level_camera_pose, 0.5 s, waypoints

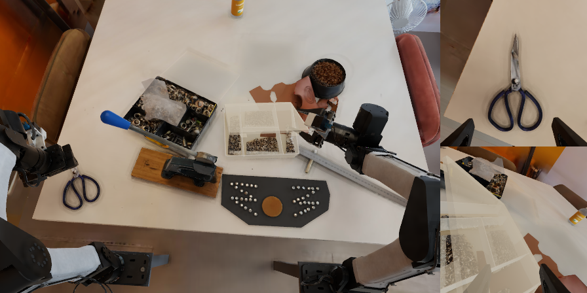R 231 657 352, -81 27 52, 39 -42 82, 53. L -440 688 210, -7 99 11, 90 1 45, 85. Camera 779, 1 93 38, 100 -1 0
R558664338419527552539458582053 L390672302493599511590501545085

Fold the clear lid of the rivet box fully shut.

R562675331423524560528429565052 L390672302492599511589502545085
